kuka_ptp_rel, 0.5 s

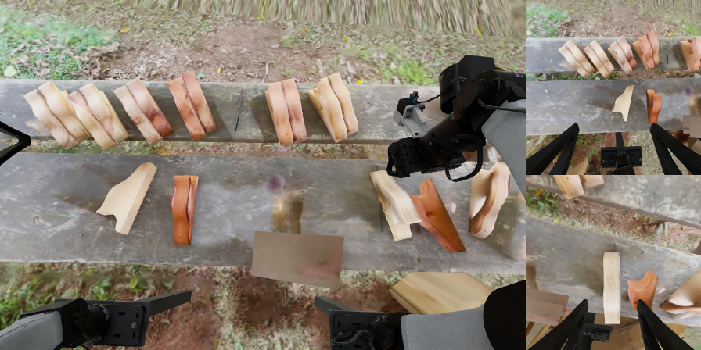R joints -7 101 85 -72 0 -20, 330 -343 121, 3 0 -100, 21 -98 0, 65. L joints 13 76 98 -84 7 11, 274 340 309, 49 -1 -87, -1 -100 1, 95. Camera 114 -57 630, 35 2 -94, 4 -100 -1

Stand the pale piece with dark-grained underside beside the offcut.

R: PTP_REL {A1 0.02, A2 -0.14, A3 -0.28, A4 0.15, A5 0.09, A6 -0.37}
R: GRIP(63.9)
